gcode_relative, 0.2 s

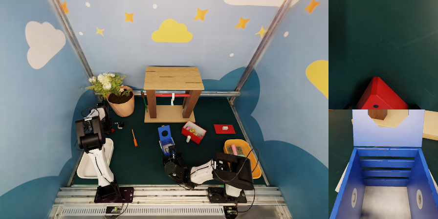R 223 4 66, 88 26 -39, 29 -96 2, 74. L 402 443 15, 3 12 -99, -98 -16 -5, 55. Camera -105 57 884, 64 -2 -77, 0 -100 2

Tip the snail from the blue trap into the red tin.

T1 G91 G1 X0.2 Y1.0 Z-6.6 A0.2 B0.0 C-0.2 S57.1
T2 G91 G1 X0.0 Y0.0 Z0.0 A0.0 B0.0 C0.0 S37.1
